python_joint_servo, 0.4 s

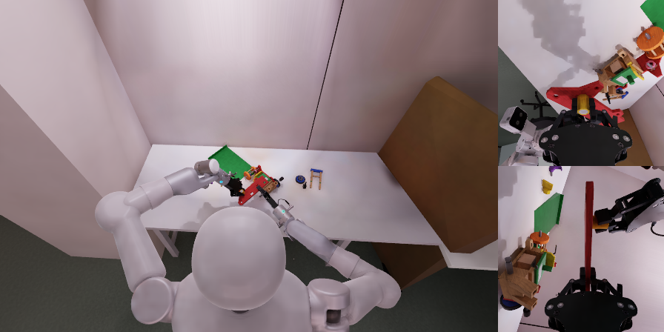R joints 34 47 -64 -107 -57 16 -1, 518 -42 154, 79 61 -1, -18 25 95, 7. L joints -106 33 112 -83 128 -24 49, 499 41 154, 13 -49 -86, 97 -9 21, 18. Camera -122 -31 1109, 63 4 -78, 4 -100 -1
right.servo_j([0.600, 0.827, -1.114, -1.868, -0.987, 0.284, -0.021])
right.gripper.move(0.007)
left.servo_j([-1.856, 0.571, 1.952, -1.449, 2.238, -0.423, 0.862])
left.gripper.move(0.018)

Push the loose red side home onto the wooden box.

right.servo_j([0.597, 0.826, -1.114, -1.865, -0.984, 0.284, -0.031])
right.gripper.move(0.022)
left.servo_j([-1.855, 0.571, 1.953, -1.449, 2.238, -0.422, 0.860])
left.gripper.move(0.007)
